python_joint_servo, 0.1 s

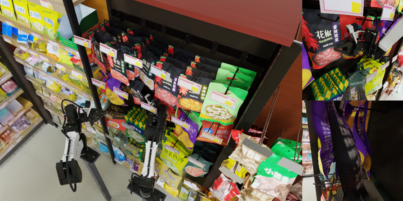R joints 19 128 63 71 -56 -1, 435 67 1182, 25 97 7, 96 -26 11, 18. L joints 40 17 9 2 81 0, 196 178 1243, 75 -66 -1, -66 -75 10, 9. Camera -302 -446 2273, 54 33 -77, 52 -85 0
right.servo_j([0.330, 2.235, 1.107, 1.246, -0.982, -0.010])
right.gripper.move(0.018)
left.servo_j([0.695, 0.295, 0.163, 0.029, 1.421, 0.008])
left.gripper.move(0.009)

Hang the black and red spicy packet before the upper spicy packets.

right.servo_j([0.328, 2.243, 1.102, 1.243, -0.977, -0.012])
right.gripper.move(0.003)
left.gripper.move(0.010)
